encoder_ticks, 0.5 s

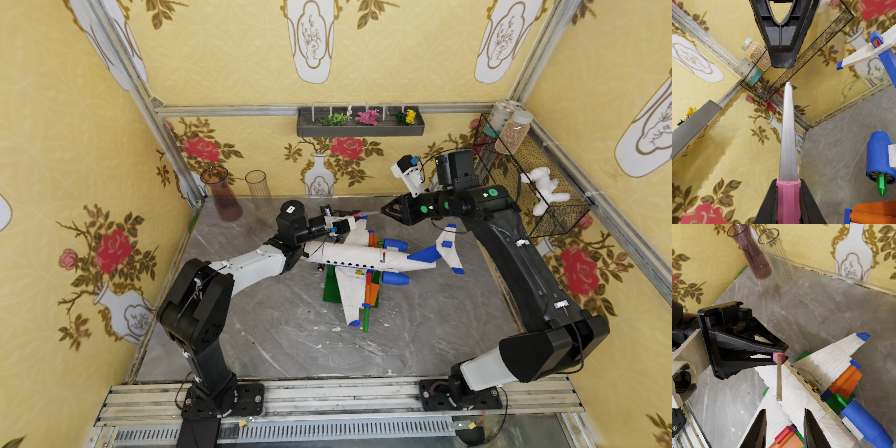R joints 14 87 98 -57 -32 -4, 351 -125 352, 46 66 -59, 62 -72 -33, 25. L joints -31 105 66 40 40 46, 388 -49 290, 34 -94 2, -63 -25 -74, 13. Camera -109 17 849, 64 -1 -77, -2 -100 0
2211,3034,3168,1401,1681,2004,25,1699,3237,2796,2498,2498,2572,13

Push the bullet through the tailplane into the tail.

2194,3019,3187,1342,1695,1993,26,1653,3213,2795,2457,2407,2649,0
